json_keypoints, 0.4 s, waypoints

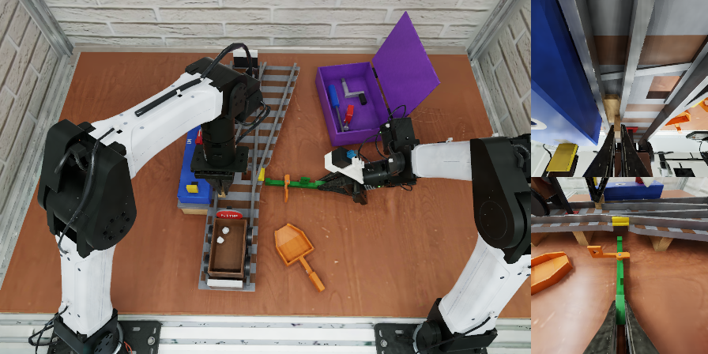R 319 -123 20, 2 87 -49, 100 -4 -1, 10. L 279 92 82, -31 3 -95, -3 -100 -2, 6. Camera -6 6 716, 44 0 -90, 1 -100 0
{"right": {"points": [316.1, -227.5, 78.4, 304.3, -122.1, 20.3, 334.0, -123.2, 19.8]}, "left": {"points": [316.4, 89.4, 196.4, 278.8, 79.4, 82.1, 279.7, 105.6, 82.5]}}

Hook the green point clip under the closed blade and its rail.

{"right": {"points": [316.1, -227.6, 78.4, 309.1, -122.4, 20.2, 329.1, -123.2, 19.9]}, "left": {"points": [319.0, 89.2, 200.3, 284.0, 73.3, 85.0, 285.2, 110.9, 85.6]}}
